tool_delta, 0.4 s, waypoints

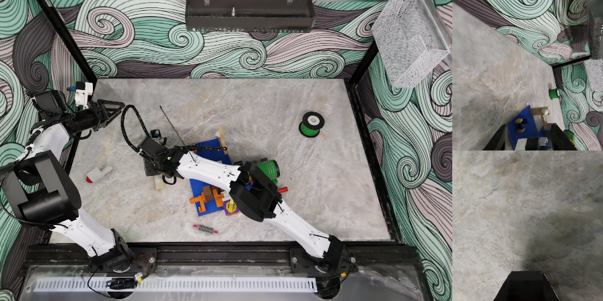R -247 858 407, -45 81 37, 88 33 34, 24. L -338 686 524, 70 33 64, 53 -84 -14, 45. Camera 890, 1 88 48, 100 -1 0

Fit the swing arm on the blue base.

R512498474498496506476 L496506505498499513501
